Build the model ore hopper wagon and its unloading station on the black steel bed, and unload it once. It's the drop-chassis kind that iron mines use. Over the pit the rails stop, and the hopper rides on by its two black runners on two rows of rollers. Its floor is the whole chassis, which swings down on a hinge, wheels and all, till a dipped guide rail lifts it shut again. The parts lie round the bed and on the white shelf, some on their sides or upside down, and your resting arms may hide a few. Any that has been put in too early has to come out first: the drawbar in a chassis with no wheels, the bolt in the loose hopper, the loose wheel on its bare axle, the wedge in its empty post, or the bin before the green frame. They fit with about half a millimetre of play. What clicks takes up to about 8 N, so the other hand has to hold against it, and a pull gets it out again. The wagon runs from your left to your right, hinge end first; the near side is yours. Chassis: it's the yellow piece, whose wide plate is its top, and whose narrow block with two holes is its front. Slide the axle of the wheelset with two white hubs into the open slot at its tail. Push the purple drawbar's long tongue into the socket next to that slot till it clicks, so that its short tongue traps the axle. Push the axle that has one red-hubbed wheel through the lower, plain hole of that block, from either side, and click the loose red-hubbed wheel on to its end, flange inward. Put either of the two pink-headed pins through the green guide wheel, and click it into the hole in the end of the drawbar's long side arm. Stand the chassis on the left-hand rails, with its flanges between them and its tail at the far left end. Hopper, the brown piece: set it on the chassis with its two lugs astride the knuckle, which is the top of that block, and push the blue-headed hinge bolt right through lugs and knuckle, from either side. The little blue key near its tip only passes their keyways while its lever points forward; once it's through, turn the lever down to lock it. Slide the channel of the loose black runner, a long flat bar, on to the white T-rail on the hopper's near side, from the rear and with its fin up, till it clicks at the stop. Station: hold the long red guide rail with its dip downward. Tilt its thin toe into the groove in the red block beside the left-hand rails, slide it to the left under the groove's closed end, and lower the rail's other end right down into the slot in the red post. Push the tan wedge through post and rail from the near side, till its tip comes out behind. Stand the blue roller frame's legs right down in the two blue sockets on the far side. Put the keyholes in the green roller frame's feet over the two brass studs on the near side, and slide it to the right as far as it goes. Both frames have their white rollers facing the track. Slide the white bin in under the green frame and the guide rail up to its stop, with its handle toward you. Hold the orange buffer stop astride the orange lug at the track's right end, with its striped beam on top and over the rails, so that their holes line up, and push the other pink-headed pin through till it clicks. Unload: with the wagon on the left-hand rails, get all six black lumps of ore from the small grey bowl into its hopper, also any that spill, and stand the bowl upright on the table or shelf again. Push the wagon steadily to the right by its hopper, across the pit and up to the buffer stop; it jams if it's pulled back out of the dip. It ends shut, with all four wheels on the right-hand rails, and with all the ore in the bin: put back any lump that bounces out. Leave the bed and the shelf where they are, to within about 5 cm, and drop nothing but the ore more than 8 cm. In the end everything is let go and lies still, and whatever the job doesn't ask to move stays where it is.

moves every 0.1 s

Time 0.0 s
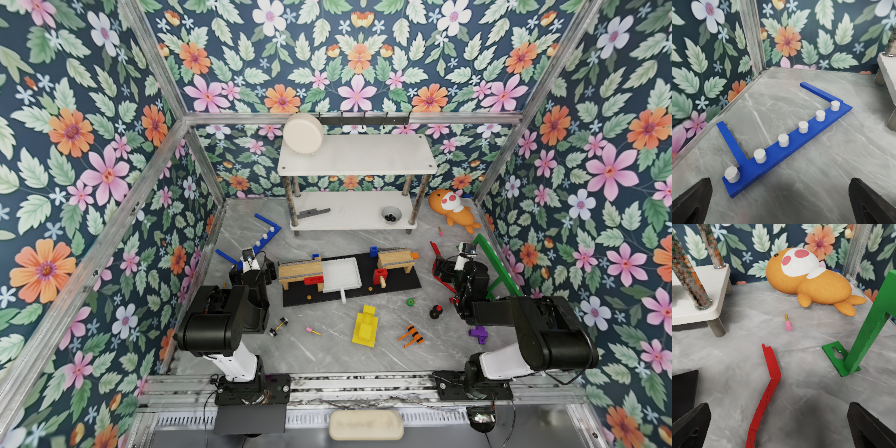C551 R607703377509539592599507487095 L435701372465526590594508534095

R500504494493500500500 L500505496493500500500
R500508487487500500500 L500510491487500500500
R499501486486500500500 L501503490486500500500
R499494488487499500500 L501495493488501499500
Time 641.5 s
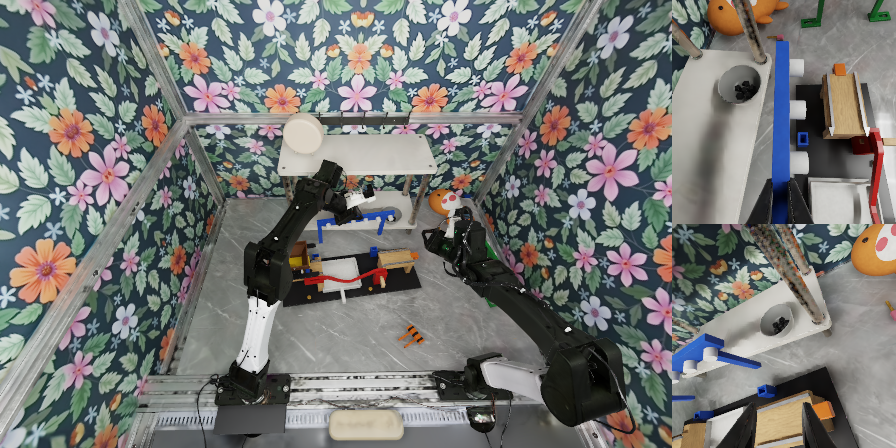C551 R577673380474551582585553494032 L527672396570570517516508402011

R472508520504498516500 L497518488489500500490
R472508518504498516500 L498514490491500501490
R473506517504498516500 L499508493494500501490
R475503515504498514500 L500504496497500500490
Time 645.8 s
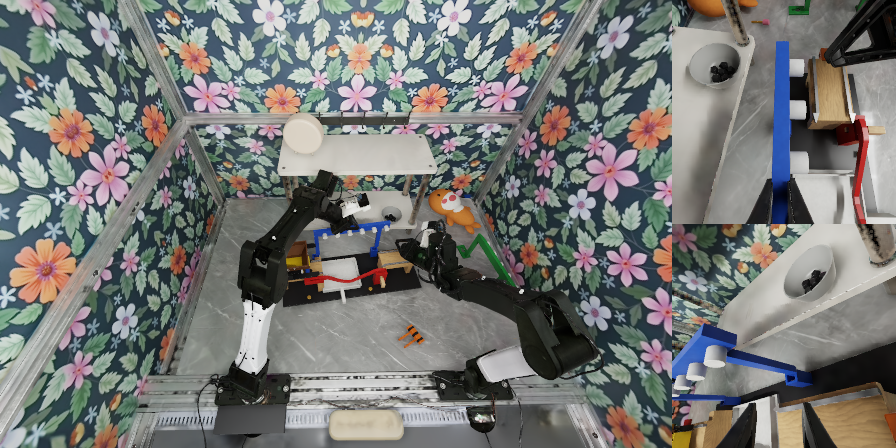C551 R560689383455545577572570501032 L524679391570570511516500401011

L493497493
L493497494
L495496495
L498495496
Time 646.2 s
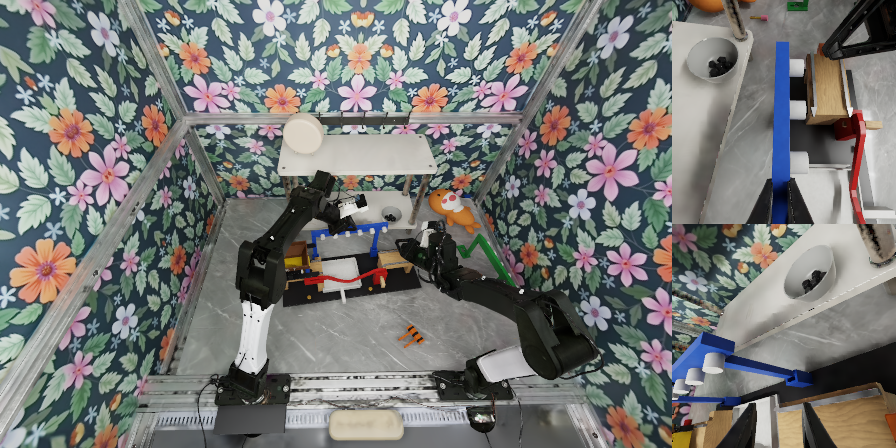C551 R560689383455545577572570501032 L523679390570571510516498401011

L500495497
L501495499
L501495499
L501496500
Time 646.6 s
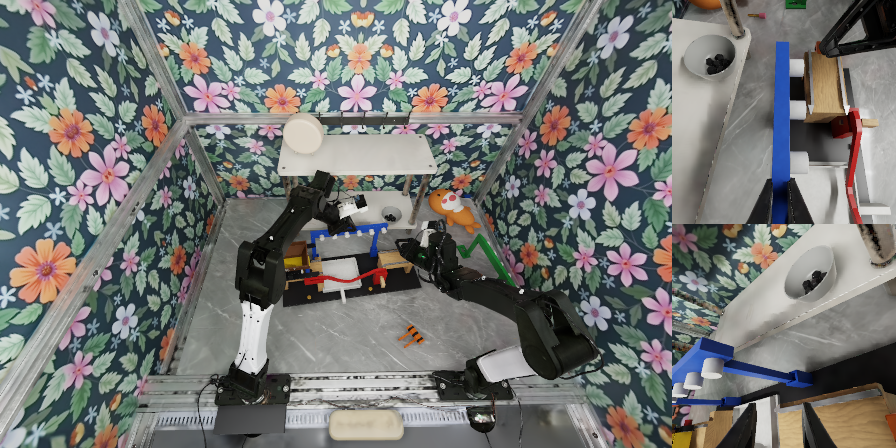C551 R560689383455545577572570501032 L522679389569572509516498401011

L502496501
L502497502
L502497503
L501497503
L501497503
L501497503
L501497503
L504496503502501498490
L507495503503502497490
L507495502503502497490
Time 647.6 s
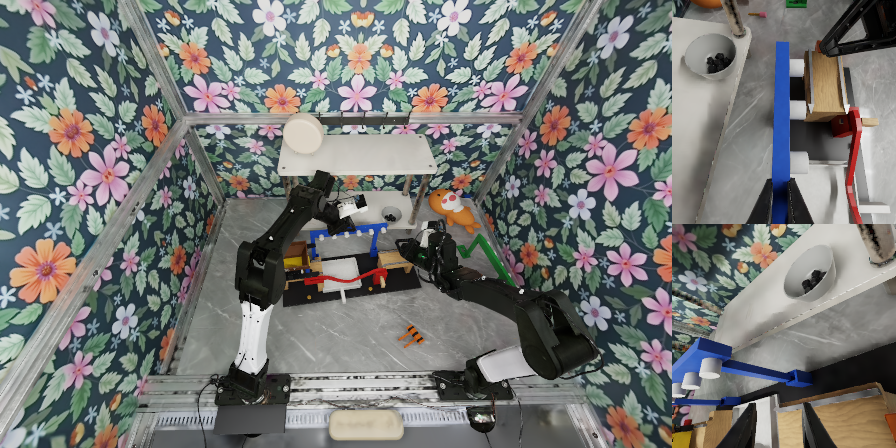C551 R560689383455545577572569501032 L522679389569572510516498401011

L506495502502502497490
L505496501501501498490
L505496500
L505496500
L505496500
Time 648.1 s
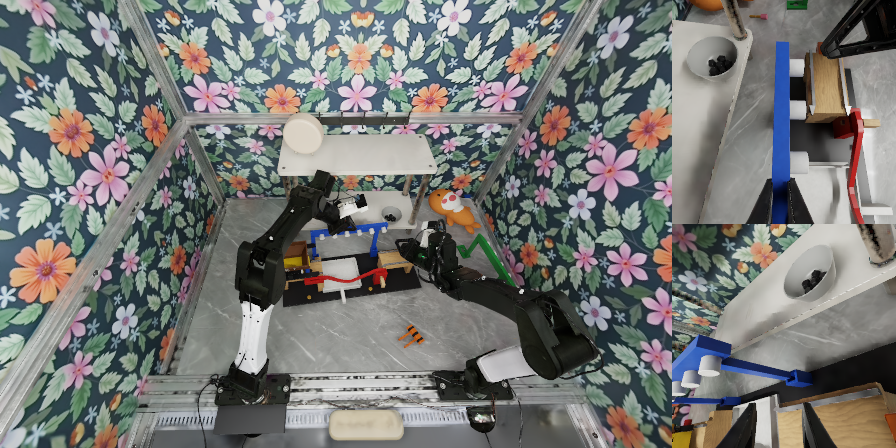C551 R560689383455545577572569501032 L522678390569572510516499401011

L504496501
L504496501
L503497501
L502499500
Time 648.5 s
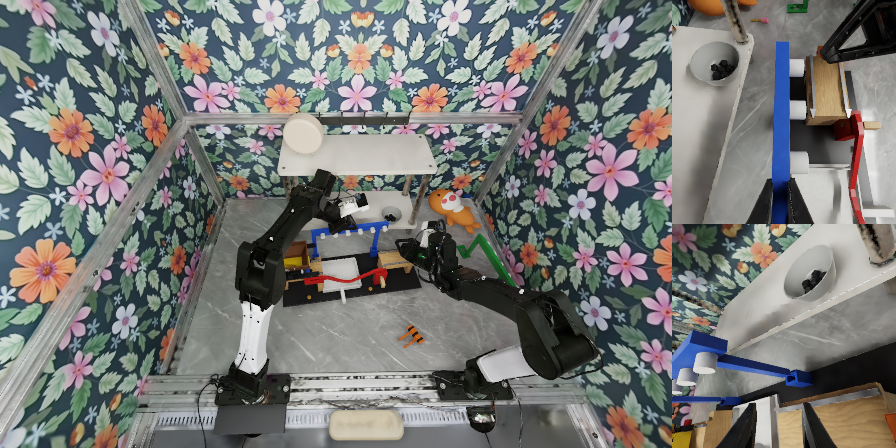C551 R560689383455545577572569501032 L523677390570571511516500401011

hold
hold
L500503499
L499505498
L499507498
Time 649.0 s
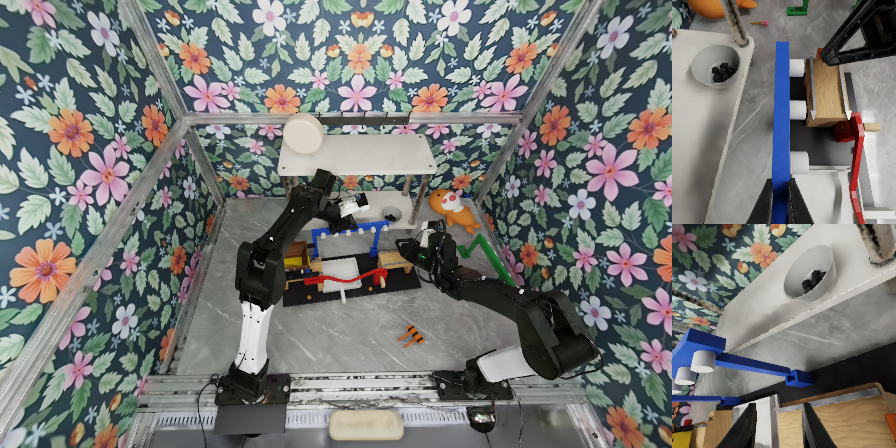C551 R560689383455545577572569501032 L523677390570570511515501401011

L498509498
L497511496
L497511496497500501490
L497510496497500501490
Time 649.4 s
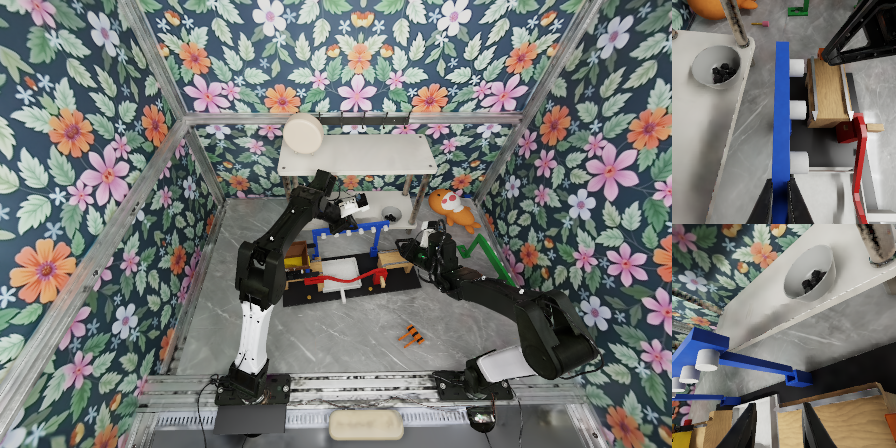C551 R560689383455545577572569501032 L524678390571570512515501401011

L497509496497500501490
L497509494497500501490
L498509492
L498508493
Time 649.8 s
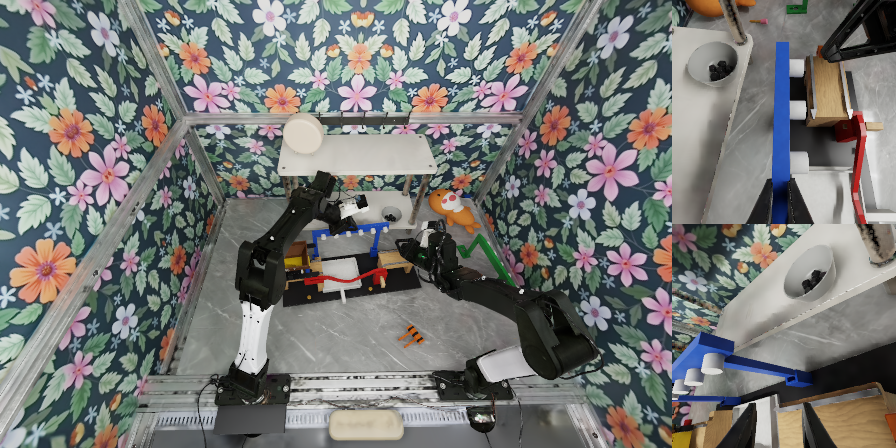C551 R560689383455545577572570501032 L523679390570570511515500401011

L498505494
L499505496
L499505497
L500505497
L501505499
L499505500
L496505502498499501490
L495505502
L495505503
L496506501
L496506499
L495506498
L494507497
L497507495
L500508494
L501507494
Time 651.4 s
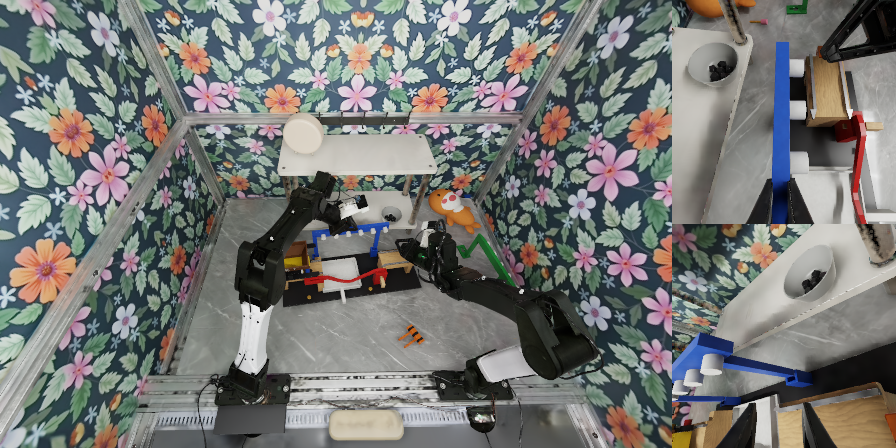C551 R560689383455545577572570501032 L523679390571570511515501401011

L498509497
L495510500
L495512500
L496514500
L497516499
L498518498
L498517499
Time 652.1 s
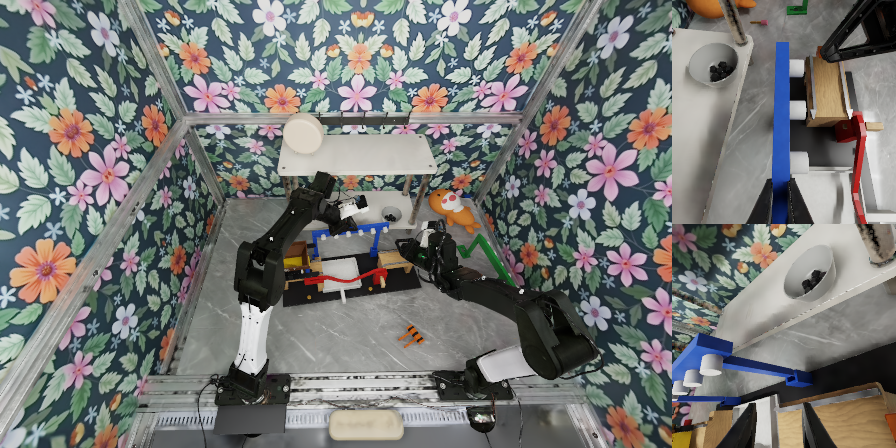C551 R560689383455545577572570501032 L523679390571570512515501401011

L498517499
L498517499497500501490
L498518499497500501490
L498517499497500501490
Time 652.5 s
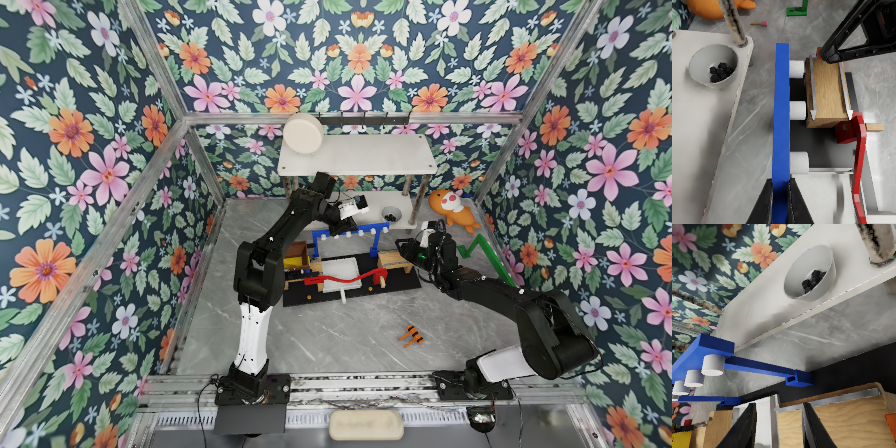C551 R560689383455545577572570501032 L524679390571569512515501401011

L497516499497499502490
L496515499497499503490
L496515499497499503490
L496515499497499503490
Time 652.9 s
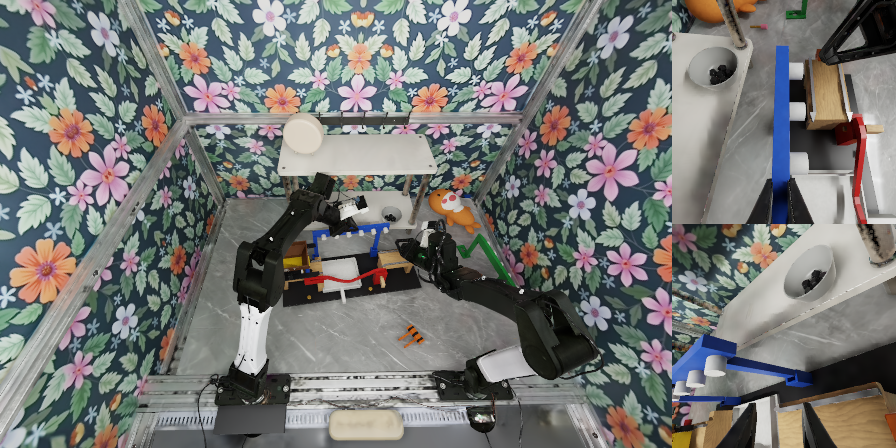C551 R560689383455545577572570501032 L524679390572568512515501401011

L496515499497499503490
L496515499497499504490
L497515499497499504490
L496515499497499504490
L496515499497499504490
L496514499497499504490
L496514499497499504490
L497514499497499504490
L497510499497499504490
L497505499497499503490
L497501499498499503490
L498496499
L498492499498500502490
